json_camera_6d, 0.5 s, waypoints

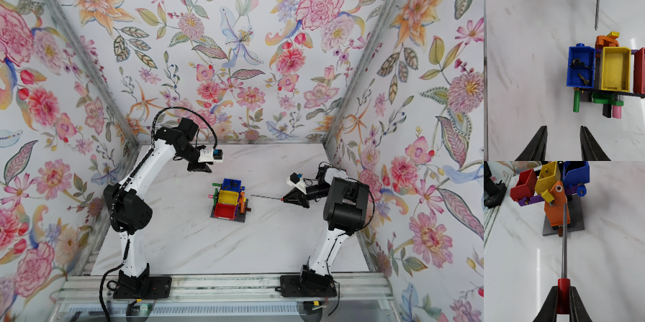R 194 166 890, -87 30 40, 17 -57 80, 13. L -134 25 851, 50 44 74, -9 88 -47, 35. Camera 901, 0 -64 -77
{"right": {"position": [0.194, 0.166, 0.890], "rotation": [-0.472, -0.761, -0.445, 0.166, -0.572, 0.803], "gripper": 0.013}, "left": {"position": [-0.134, 0.025, 0.851], "rotation": [0.862, -0.168, -0.478, -0.087, 0.880, -0.467], "gripper": 0.035}}

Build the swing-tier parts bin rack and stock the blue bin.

{"right": {"position": [0.190, 0.161, 0.874], "rotation": [-0.461, -0.764, -0.451, 0.154, -0.569, 0.808], "gripper": 0.000}, "left": {"position": [-0.154, 0.065, 0.904], "rotation": [0.613, -0.293, -0.734, -0.218, 0.830, -0.513], "gripper": 0.035}}
